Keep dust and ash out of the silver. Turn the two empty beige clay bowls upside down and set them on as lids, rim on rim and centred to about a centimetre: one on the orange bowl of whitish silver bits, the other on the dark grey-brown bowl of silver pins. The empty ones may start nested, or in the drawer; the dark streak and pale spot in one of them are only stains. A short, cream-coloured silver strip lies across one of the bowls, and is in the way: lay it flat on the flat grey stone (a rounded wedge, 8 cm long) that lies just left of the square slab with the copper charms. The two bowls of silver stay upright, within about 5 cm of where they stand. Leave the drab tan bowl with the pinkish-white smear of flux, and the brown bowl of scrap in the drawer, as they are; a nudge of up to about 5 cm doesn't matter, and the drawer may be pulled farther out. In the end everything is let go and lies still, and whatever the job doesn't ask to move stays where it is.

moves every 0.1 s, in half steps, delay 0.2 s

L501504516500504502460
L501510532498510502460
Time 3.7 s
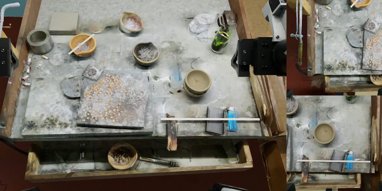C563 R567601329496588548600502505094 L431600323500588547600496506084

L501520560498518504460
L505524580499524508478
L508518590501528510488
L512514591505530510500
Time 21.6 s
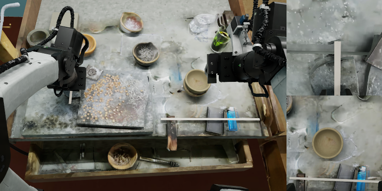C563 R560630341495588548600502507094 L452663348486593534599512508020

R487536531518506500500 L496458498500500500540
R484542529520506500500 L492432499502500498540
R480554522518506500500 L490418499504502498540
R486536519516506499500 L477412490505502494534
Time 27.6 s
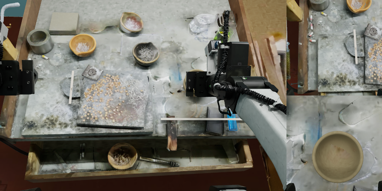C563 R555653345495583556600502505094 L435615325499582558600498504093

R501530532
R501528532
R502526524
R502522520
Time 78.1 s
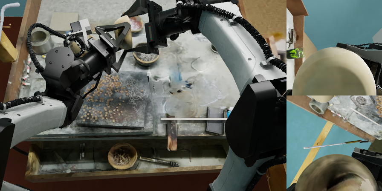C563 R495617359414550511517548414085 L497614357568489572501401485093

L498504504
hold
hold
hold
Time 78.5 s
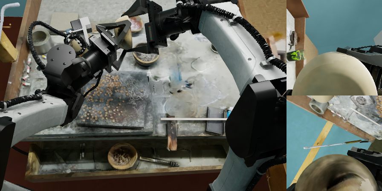C563 R495617359414550511517548414085 L497615358568490573502401485093

hold
L500498502500498500492
L500498502500498500492
L500500502500500500484
L500498500502500500484
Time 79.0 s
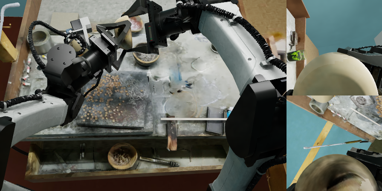C563 R495617359414550511517548414085 L497615358567491573502401485086

L500498500502500500492
L500498500502500500492
R500500498500500500514 L500498500502500500492
R500500500500500498511
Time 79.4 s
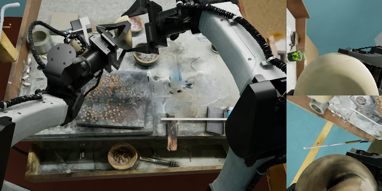C563 R495617359414550511517548414085 L497615358567491573502401485086

R502500500500500498508
L500492498
R502508498 L500488498
R502508496 L502490496
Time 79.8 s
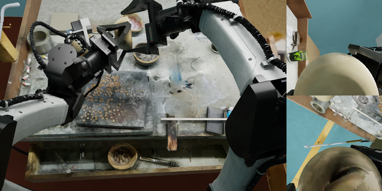C563 R495616359414549511517549414094 L497616359567492574503401487086

R514502495 L502488496
R526496494 L502490496
R547482490500500496500 L492490495
R571474486502500496500 L481490494
R581476483511500489500 L474498500503500506490
R580482475521498482500 L470504505501498514490
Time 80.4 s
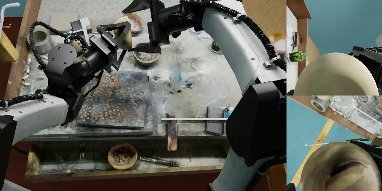C563 R499613359413549511517549415094 L496616359567492574503401486086

R567492462528492474500 L484518519502496528490
R563490456537490467500 L501524532501496538490
R565494456543492462500 L516524541504498546490
R570504456543494458500 L520536544502498552490
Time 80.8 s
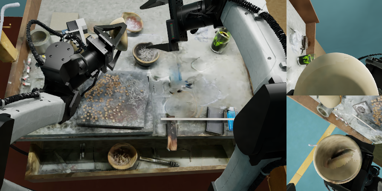C563 R508611360416552517521559422094 L494620362565500576514402488086

R573518458540494454500 L520556540497498556490
R575524461538494451500 L521564532495498559490
R575528461536492449500 L518562527495500561490
R577528459536492447500 L514558523497502560490
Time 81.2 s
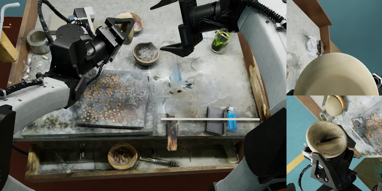C563 R516609356424559527533572439094 L497624369562515577538408487086

R579526457533490445500 L512556517497506560490
R580526455533490445500 L509554513497508558490
R582526455531488443500 L509554507495510559490
R582530451529488441500 L510550503495512559490
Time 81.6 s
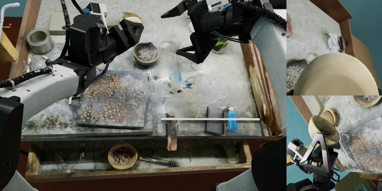C563 R525610353434566536550574456094 L500631373557533575562423487086

R582528451529488441500 L508548497495514559490
R582530449527488439500 L505546494495516557490
R582528451523488440500 L501544490493518557490
R576526455521488442500 L499542488492520553490
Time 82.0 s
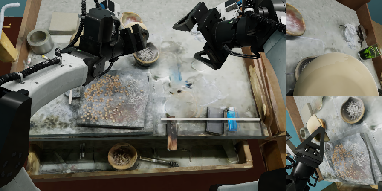C563 R535612348447572544568567471094 L503637374551549571580443483086

R561526463512492455500 L497532488493516541490
R549526466507494461500 L497532484493516541490
R543524468503496468500 L496532482492518543490
R538524471500500474500 L500530482492522547490
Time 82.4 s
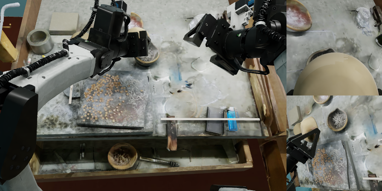C563 R541612345457576550581557483094 L503642373544562565589461476086

R532520471498502480500 L498528478492524545490
R526520474497504484500 L494524478491520537490
R524520474495504484500 L492524477491518535490
R524520474495504486500 L492524479491518533490
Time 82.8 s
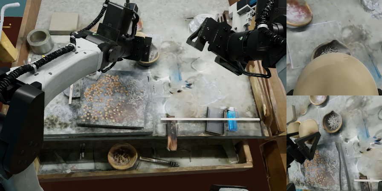C563 R543613345460577551584553486094 L504644372537571559592480467086

R522518476495504486500 L494520478491518531490
R522518474495504486500 L494518480490516527490
R522518474495504486500 L492516481492514525490
R522518476495504486500 L493512485494510519490
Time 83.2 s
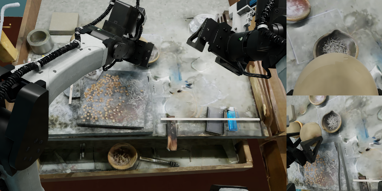C563 R543613345461577551584552486094 L504646370532578554591492459086

R522518474495506488500 L495510486493506513490
R522518474495506488500 L497508490495502506490
R522518474495506488500 L497506492
R520518476495506488500 L499506492
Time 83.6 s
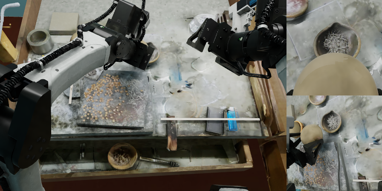C563 R543613345461577551584552486094 L504647369529581552589498455086

R522518476495506488500 L499506492
R522518476495506488500 L499506494
R522518476495506488500 L499506492
R522518476495506488500 L499506492
R520518476495506488500 L499506492
R518514478495504488500 L499506492
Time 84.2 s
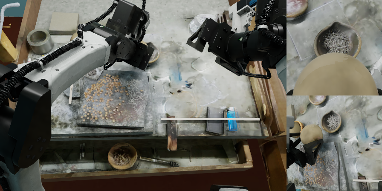C563 R544614344462578550585551485094 L504647369528581552589498454086

R513508485497502492500 L499504492
R509508489497502494500 L499504494
R507508491497502494500 L500504496
R507508491
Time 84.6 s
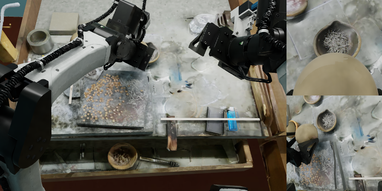C563 R545614343464578551586549484094 L504648368528581551589498454086

R507508491
R505508492
R505506492
R505506490
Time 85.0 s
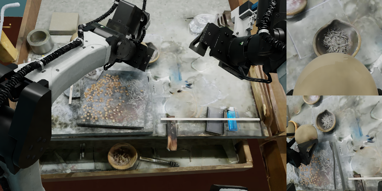C563 R545614343465579551586549484094 L503648368528581551589498454086

R505506492
R505508492
R505508490
R505508490
R505506492
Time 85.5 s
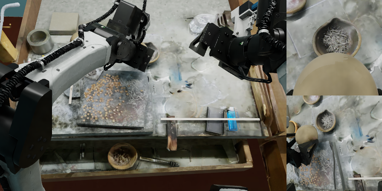C563 R545614343465579551586549484094 L503648368528582551589498454086

R505506492
R505506492
R505506492 L507504511
R505506492 L514510521
R505506492 L526524542
R503506492 L533534551
R501504494 L530534548
R502504496 L523534538
